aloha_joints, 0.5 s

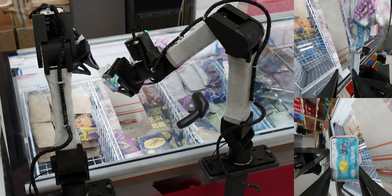R joints 38 92 45 12 0 71, 347 41 534, 65 51 -57, -22 -59 -78, 60. L joints -5 114 94 -60 38 4, 405 91 556, 8 -63 -77, -24 -77 60, 30. Camera -874 312 1351, 78 -25 -58, -30 -95 0
[-0.088, 1.995, 1.647, -1.048, 0.666, 0.070, 0.32, 0.665, 1.610, 0.792, 0.212, -0.001, 1.234, 0.64]

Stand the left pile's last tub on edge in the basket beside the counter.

[-0.103, 1.931, 1.657, -1.035, 0.688, -0.017, 0.32, 0.666, 1.595, 0.793, 0.198, -0.003, 1.233, 0.60]
